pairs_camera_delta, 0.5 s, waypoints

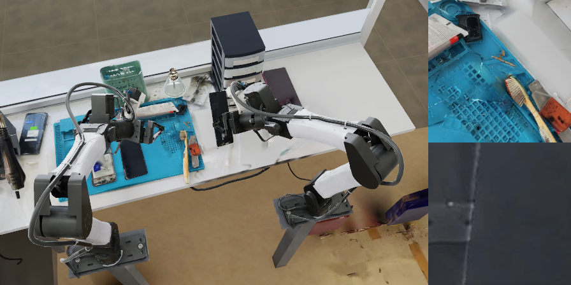R 33 -62 1174, -67 2 74, 72 -22 66, 72. L -196 -49 1151, 56 -12 82, 82 23 -53, 91. Camera 1106, 0 -51 -86

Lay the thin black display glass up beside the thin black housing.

R: position x=-30 y=-1 z=-19 rotation rx=+20.5 ry=-30.2 rz=-16.5 grip=-11 | L: position x=+63 y=-21 z=-37 rotation rx=+30.6 ry=+30.4 rz=+16.4 grip=+1
